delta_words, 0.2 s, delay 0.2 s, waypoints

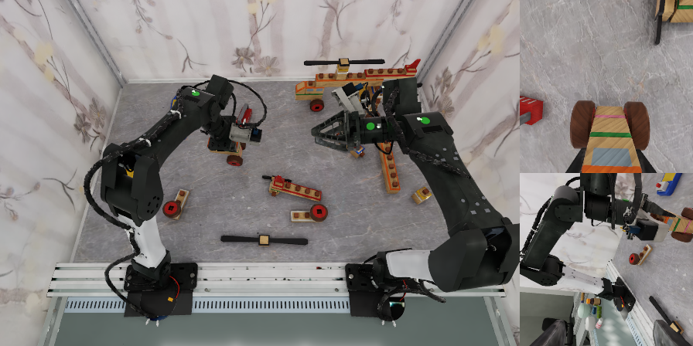R 121 565 391, -96 26 7, 26 91 32, 69. L -95 751 491, 29 95 13, -16 18 -97, 31. Camera 879, -2 88 47, 100 2 0

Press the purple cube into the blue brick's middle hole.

R right 0 tipaway 0 open 1 L left 1 down 11 tipnear 10 ccw 7 tipright 23 close 31
